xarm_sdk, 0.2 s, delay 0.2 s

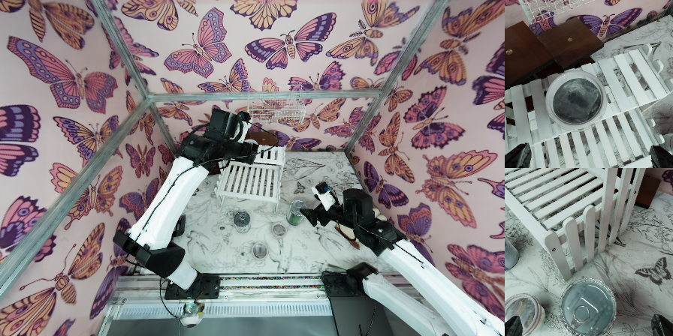R 253 -159 206, 64 54 -55, 64 -77 0, 92. L 389 95 387, 68 -37 -63, -49 -87 -2, 87. Camera -51 69 803, 64 0 -77, -1 -100 -1
right.set_servo_cartesian([252.9, -158.7, 206.3, -179.5, -56.3, 39.7])
right.set_gripper_position(846)
left.set_servo_cartesian([389.5, 94.6, 386.6, -178.5, -50.9, -30.2])
left.set_gripper_position(799)

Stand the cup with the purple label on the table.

right.set_servo_cartesian([252.9, -158.7, 206.2, -179.7, -56.3, 39.7])
right.set_gripper_position(850)
left.set_servo_cartesian([391.6, 100.1, 381.1, -180.0, -49.1, -27.3])
left.set_gripper_position(795)
